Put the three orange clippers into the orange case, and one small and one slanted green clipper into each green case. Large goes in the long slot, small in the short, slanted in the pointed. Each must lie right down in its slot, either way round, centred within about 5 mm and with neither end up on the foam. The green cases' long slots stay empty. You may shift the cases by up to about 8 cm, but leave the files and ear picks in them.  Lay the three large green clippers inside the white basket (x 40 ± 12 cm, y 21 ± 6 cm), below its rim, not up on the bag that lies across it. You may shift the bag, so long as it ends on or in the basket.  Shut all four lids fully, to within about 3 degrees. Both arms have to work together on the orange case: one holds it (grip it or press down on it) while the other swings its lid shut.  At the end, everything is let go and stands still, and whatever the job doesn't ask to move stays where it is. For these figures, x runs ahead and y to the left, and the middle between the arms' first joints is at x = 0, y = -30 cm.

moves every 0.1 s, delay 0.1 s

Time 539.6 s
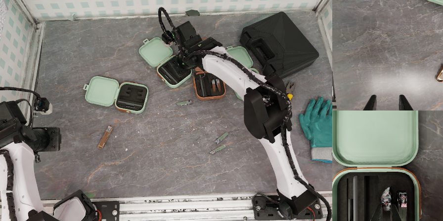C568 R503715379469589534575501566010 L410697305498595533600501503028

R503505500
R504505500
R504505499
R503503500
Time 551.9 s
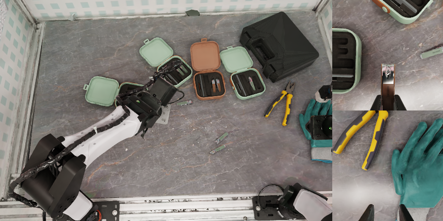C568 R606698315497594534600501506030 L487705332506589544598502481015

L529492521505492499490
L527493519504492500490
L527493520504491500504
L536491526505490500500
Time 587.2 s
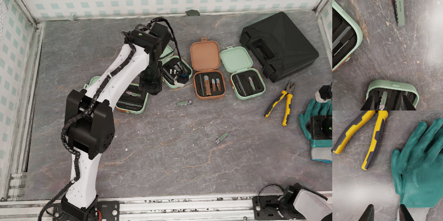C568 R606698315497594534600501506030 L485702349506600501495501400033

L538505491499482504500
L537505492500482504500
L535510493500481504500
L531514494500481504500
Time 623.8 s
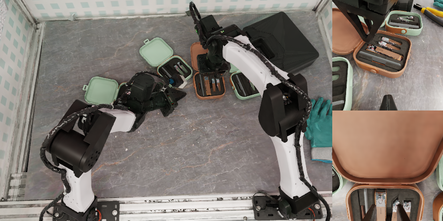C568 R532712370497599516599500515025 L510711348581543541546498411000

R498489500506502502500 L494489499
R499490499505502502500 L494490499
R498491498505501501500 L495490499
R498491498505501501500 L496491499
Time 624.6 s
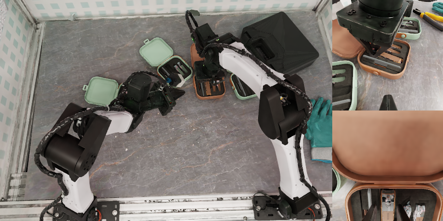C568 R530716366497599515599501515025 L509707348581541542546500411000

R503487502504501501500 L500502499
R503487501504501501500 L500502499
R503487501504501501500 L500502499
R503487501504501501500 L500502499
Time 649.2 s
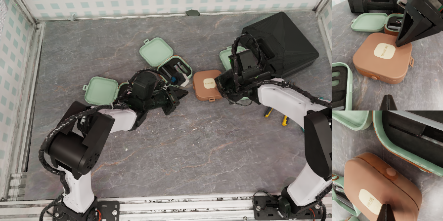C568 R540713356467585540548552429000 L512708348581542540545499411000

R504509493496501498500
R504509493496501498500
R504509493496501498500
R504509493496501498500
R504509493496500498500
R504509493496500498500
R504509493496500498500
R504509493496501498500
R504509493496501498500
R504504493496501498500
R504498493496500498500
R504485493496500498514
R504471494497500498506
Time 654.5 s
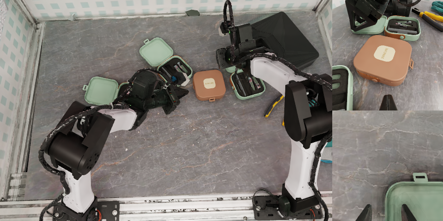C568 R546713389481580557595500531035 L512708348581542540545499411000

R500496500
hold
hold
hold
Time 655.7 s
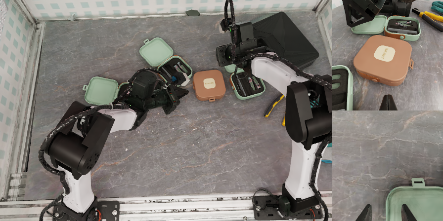C568 R545710391479577561595501531035 L512708348581542540545499411000

R502528493496501499500
R502530493496501499500
R502532493496501499500
R503535492495501498500
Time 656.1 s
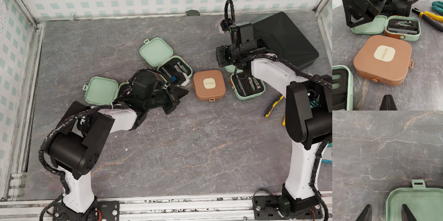C568 R545711391479576562595500531035 L512708348581542540545499411000

R503537492495501498500
R502535492495501498500
R502534492494501498500
R503532492494501498500
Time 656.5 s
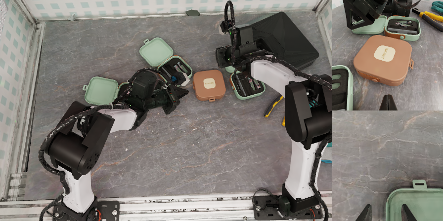C568 R545712391479575562595500531035 L512708348581542540545499411000

R502531492494501498500
R502530492494501498500
R502530492494501498500
R502527491495500499500
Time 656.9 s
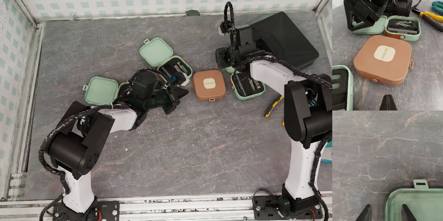C568 R545713391479575562595500531035 L512708348581542540545499411000

R502518493496500499500
R500506497
R500506496
R501506496
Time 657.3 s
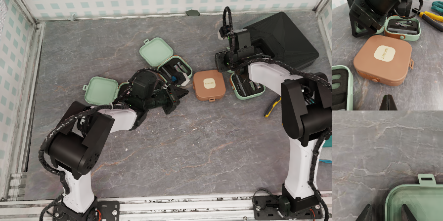C568 R545718390480577560595500531035 L512708348581542540545499411000

R501506496
R501506496
R501506496
R501506497
R501506497
R501506497
R501505497
R501505497498500500465
R500505497498500500465
R499505496498500500487
R500506496
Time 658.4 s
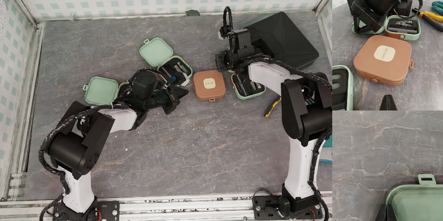C568 R546718390480577561595500531003 L512708348581542540545499411000

R502506496
R502505497
R501498497503500501498
R501492497508500502498
R501487497515500504498
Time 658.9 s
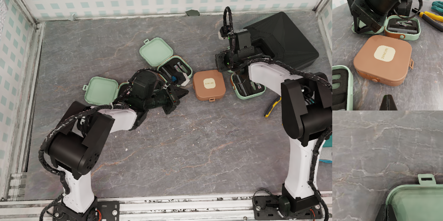C568 R546718390480576562595500531003 L512708348581542540545499411000

R500480498520500505498
R500476500524500506498
R500471503527500507498
R499467504529500508498
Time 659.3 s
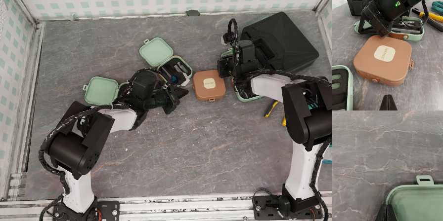C568 R546718388477567571595500531003 L512708348581542540545499411000

R499463503531500508498
R499461502532500508499
R500462500532500508499
R500463500532500508499
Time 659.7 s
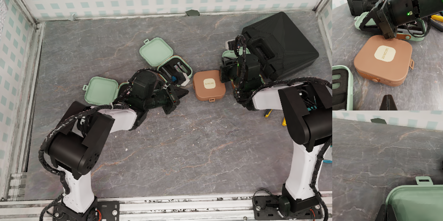C568 R547714387473546584595500530003 L512708348581542540545499411000

R501464499532500508499
R501467497530500507499
R501470496527500506499
R501476497519500504499
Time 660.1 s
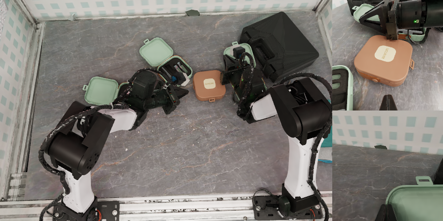C568 R547708385470517594595500530003 L512708349581542540545499411000

R501481499512500502499
R500485500507500500499
R500486500505500500499
R500486500505500500499
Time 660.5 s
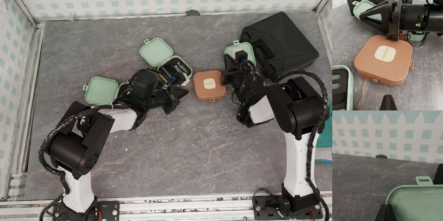C568 R547706385470508595595500531003 L512708349581542540545499411000

R500486500505500500499
R500487501505500500499
R499487501505500500499
R500487501504500500499
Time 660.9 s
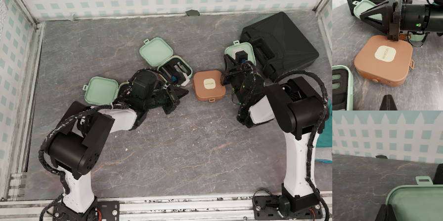C568 R547706384470508595595500531003 L512708349581542540545499411000

R500487501504500500499
R500488502504500500499
R499488502504500500499
R499489502504500500499
R499489502504500501499
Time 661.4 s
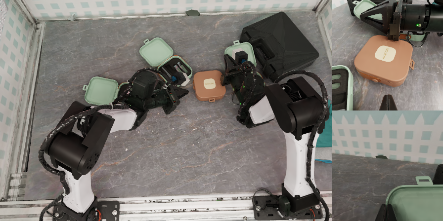C568 R547706384470507595595500531003 L512708349581542540545499411000

R500489502503500501499
R500489502503500501499
R500489502503500501499
R499490501503500501499
R499490501503500501499
R500490501503500501499
R500491502503500501499
R500491501
R499493501
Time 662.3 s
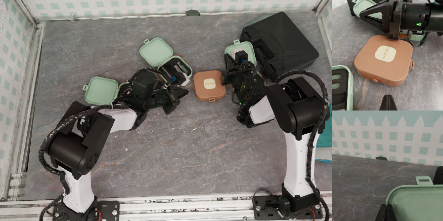C568 R547705384469506595595499531003 L512708349581542540545499411000

R499495501
R500498501
hold
hold
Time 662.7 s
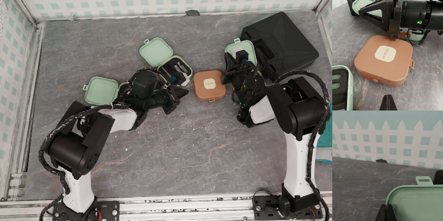C568 R547704385469505595595499531003 L512708349581542540545499411000

hold
hold
R499501501500500500534
R499501501500500500534
R500502500499500500522
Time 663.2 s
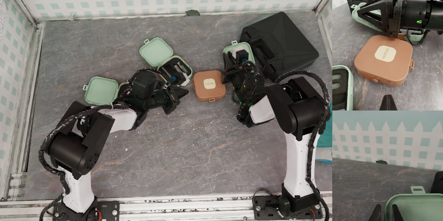C568 R547703385469504595595499531014 L512708349581542540545499411000

R501506499
R501502496
R502497493
R503491489495500499500
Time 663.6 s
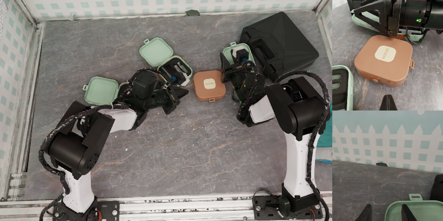C568 R547701385469502595595499531035 L512708349581542540545499411000

R504490487492500498500
R503499490484500496500
R502512494477500494500
R501525495470500492500
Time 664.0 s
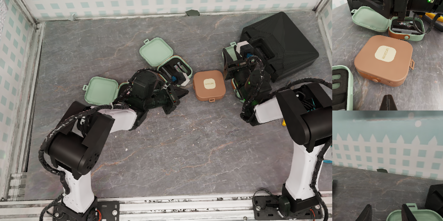C568 R548693383469502595595499531035 L512708349581542540545499411000

R501533496466500491500
R501534496465500491500
R501534494464500491500
R502535492463500490500
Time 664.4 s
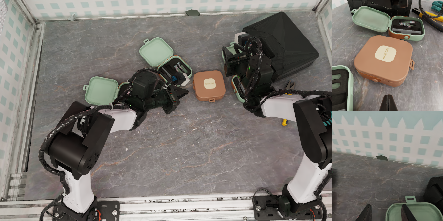C568 R547692384471527592595499531035 L512708349581542540545499411000

R503535489463500490500
R504533487463500490500
R505532484463500490500
R505531482463500490500
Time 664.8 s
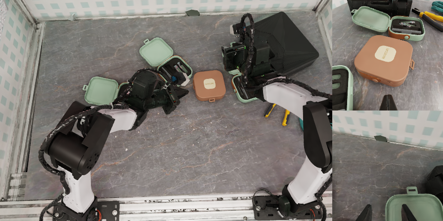C568 R547694386474552581595500531035 L512708349581542540545499411000

R505534481463500490500
R505542478461500489500
R506548476459500489500
R507546474459500489500
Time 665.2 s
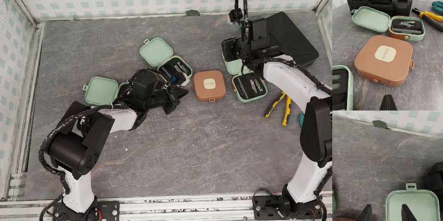C568 R546693388478571567595500531035 L512708349581542540545499411000

R508541473459500489500
R508537471460500489500
R508535469460500489500
R509535466464500490500
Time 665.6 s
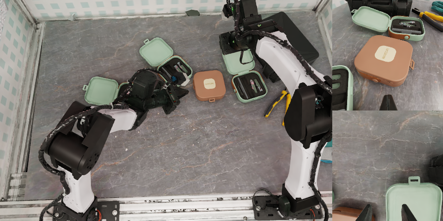C568 R546696389485588546595501531035 L512708349581542540545499411000

R510534465468500491500
R510531464474500493500
R508526470480500495500
R507523475485500496500
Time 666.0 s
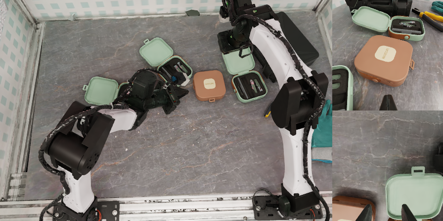C568 R547699386490595529595501530035 L512708349581542540545499411000

R505520481488500497500
R504519484489500497500
R504519485490500497500
R503517488491500498500
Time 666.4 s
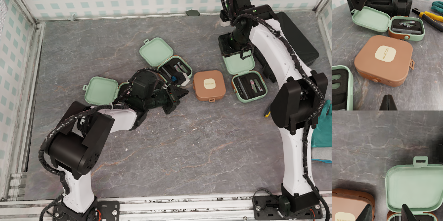C568 R548700383491597524595501530035 L512708349581542540545499411000

R502512491494500498500
R501506495497500499500
hold
hold
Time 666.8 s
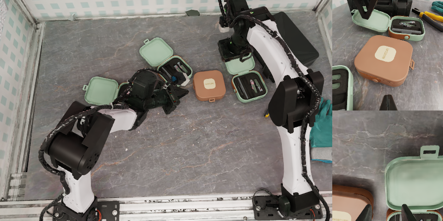C568 R548705380494598517595501530035 L512708349581542540545499411000

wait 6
R500499501504500501500
R500499502508500502500
R500496504515500504500
R497485512524499507500
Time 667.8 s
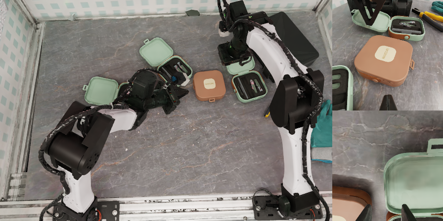C568 R549710378494599515595501530035 L512708349581542540545499411000

R494477520531499509500
R492474528535499510500
R491477531536498510500
R491479530536498510500
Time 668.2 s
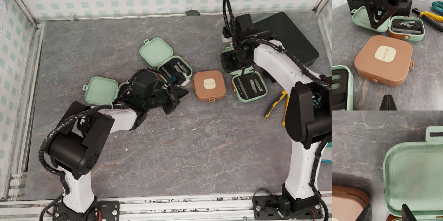C568 R550710376488593534595501531035 L512708349581542540545499411000

R492479529536498510500
R492475529537498511500
R492472529535498510500
R492471528533498510500
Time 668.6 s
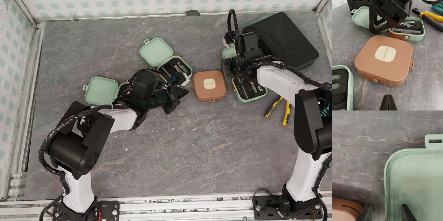C568 R549713378482584552595500532035 L512708349581542540545499411000

R494470525526499508500
R495472521520499506500
R497472518515499505500
R498476513511500503500
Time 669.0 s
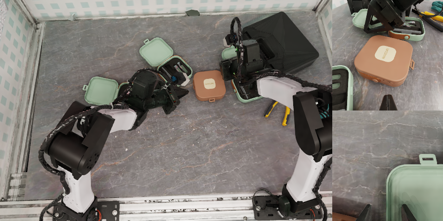C568 R547712382476570567594500533035 L512708349581542540545499411000

R500481509508500503500
R501484506507500502500
R501484506506500502500
R501485505506500502500
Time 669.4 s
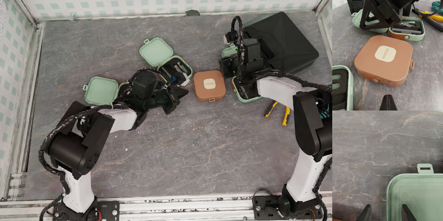C568 R547711383475567570594500533035 L512708349581542540545499411000

R500485505505500502500
R500487504504500501500
R499492502
R500498501
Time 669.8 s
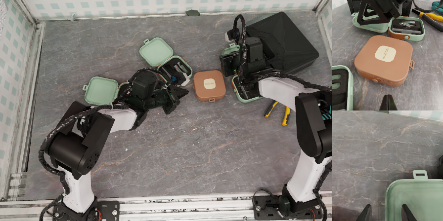C568 R547707385475564573594500533035 L512708349581542540545499411000

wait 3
R500507501
R499512503
R499516504
R499517503
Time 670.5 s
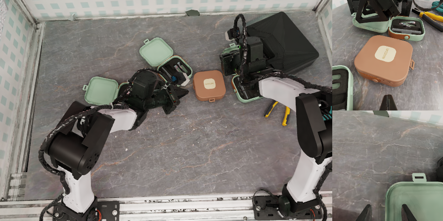C568 R547706385474562574594500533035 L512708349581542540545499411000

R499522502
R499524501
R499525502
R499525501
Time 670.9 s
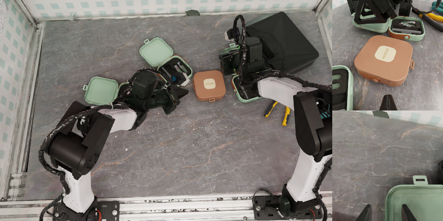C568 R547707386474561575594500533035 L512708349581542540545499411000

R499525501
R500522501
R500520500
R500517499
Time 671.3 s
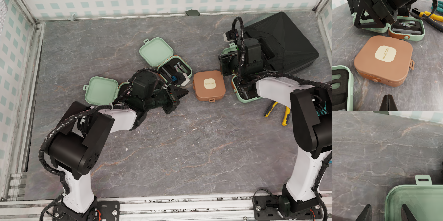C568 R546710387474562574594500533035 L512708349581542540545499411000

R500516499
R500517499
R500517499
R500515499
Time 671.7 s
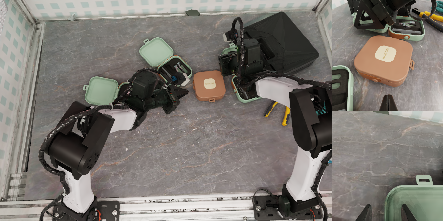C568 R546711387474562574594500533035 L512708349581542540545499411000

R500509499
R500502500
hold
hold
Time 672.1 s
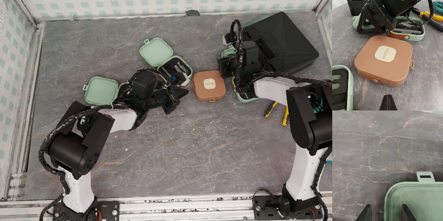C568 R547714387475564573594500533035 L512708349581542540545499411000

R500500500500500500465
R500500500500500500465
R500500500500500500487
hold
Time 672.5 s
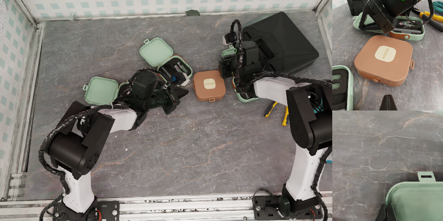C568 R546714387474564573594500533002 L512708349581542540545499411000

hold
hold
R500497499505500502499
R500494499509500503499
R501490497515500505499
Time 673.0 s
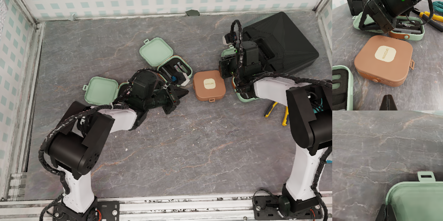C568 R546714387474562574594500533002 L512708349581542540545499411000

R502488495518500506499
R502487493520500507499
R502487492521500507499
R503487492521500507499
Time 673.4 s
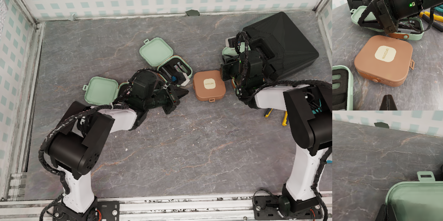C568 R546710386470544585594499533003 L512708349581542540545499411000

R503487493522500507499
R503487493522500508499
R503487492522500508499
R503490491520500507499
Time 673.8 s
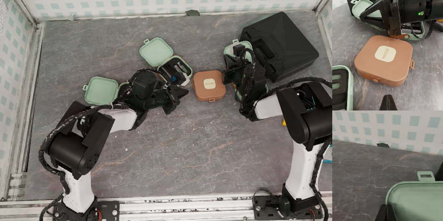C568 R547706384468522592594498533003 L512708349581542540545499411000

R503492491517500506499
R503495492511500505499
R502498494505500503499
R502501496
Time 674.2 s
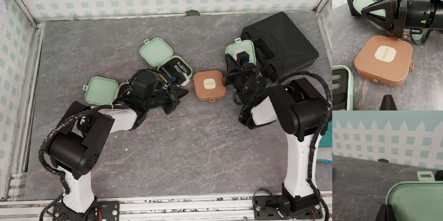C568 R548703383467504594594498533003 L512708349581542540545499411000

R502502497
R502502497
R501502497
R501502498
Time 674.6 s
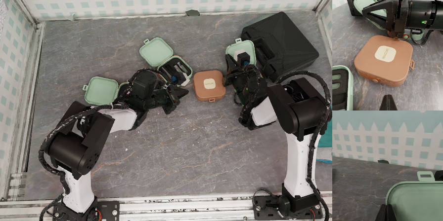C568 R548703382467503594594498533003 L512707349581542540545499411000

R501502499
R500502499
R500502499
R500502499
